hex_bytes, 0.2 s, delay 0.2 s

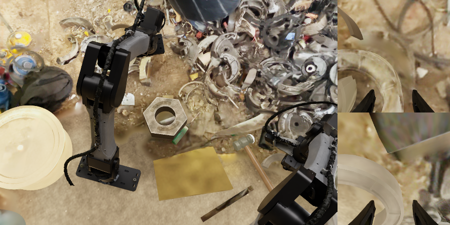R 392 907 204, 1 100 0, 60 -1 80, 55. L -68 889 621, -1 88 48, 98 -8 16, 54. Camera 928, 0 93 38, 100 0 0

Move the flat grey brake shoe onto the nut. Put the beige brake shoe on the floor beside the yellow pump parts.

8008008008008008006B78008008008008008006BD
